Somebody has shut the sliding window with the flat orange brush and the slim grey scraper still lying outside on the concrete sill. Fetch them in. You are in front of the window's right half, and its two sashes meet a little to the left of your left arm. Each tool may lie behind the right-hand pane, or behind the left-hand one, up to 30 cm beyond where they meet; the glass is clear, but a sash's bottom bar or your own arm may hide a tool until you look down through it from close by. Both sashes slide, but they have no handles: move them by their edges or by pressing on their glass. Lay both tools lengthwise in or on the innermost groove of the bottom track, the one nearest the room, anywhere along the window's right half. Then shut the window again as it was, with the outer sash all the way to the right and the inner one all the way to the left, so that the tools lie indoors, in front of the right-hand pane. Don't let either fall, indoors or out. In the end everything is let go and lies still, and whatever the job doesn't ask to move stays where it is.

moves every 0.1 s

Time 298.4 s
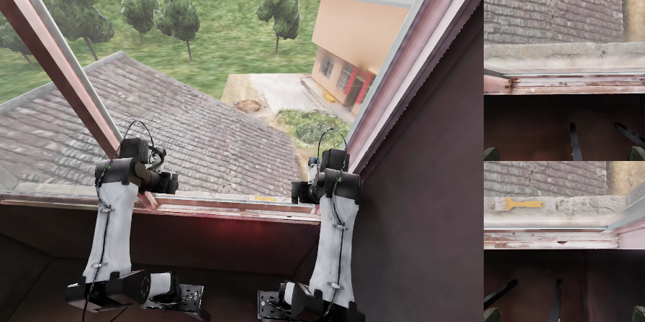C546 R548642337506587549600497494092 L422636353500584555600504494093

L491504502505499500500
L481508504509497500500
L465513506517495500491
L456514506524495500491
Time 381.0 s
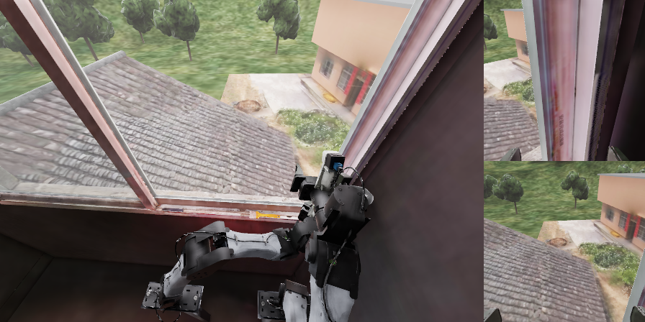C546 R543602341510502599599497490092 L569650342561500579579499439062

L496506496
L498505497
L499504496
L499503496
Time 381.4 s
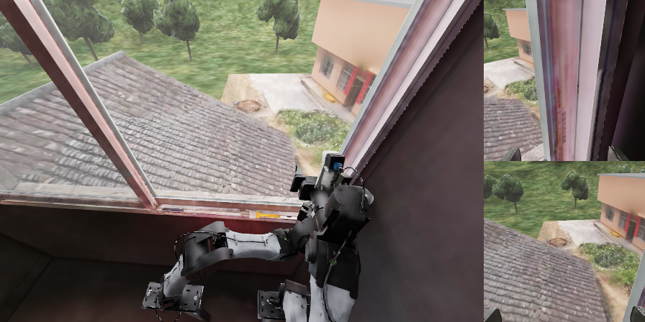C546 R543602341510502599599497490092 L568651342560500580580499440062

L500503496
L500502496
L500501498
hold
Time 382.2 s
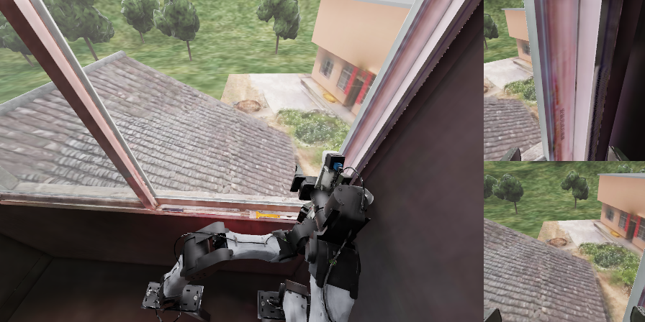C546 R543602341510502599599497490092 L568651341561500580580499439062

hold
hold
hold
hold
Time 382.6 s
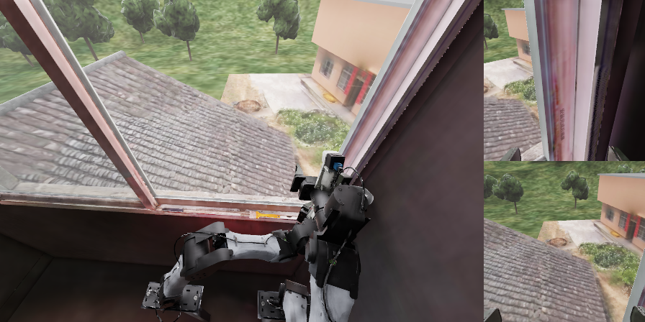C546 R543602341510502599599497490092 L568652341561500580580499439062

hold
hold
hold
hold
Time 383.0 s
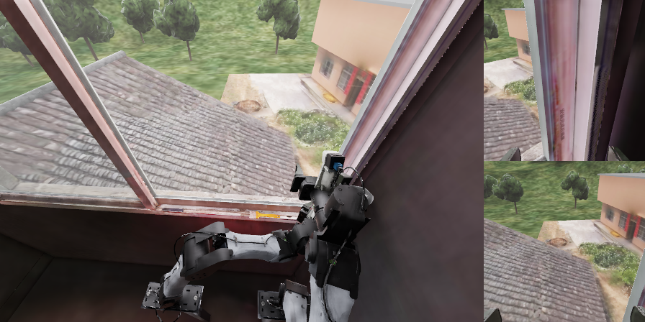C546 R543602341510502599599497490092 L568652341561500580580499439062

done
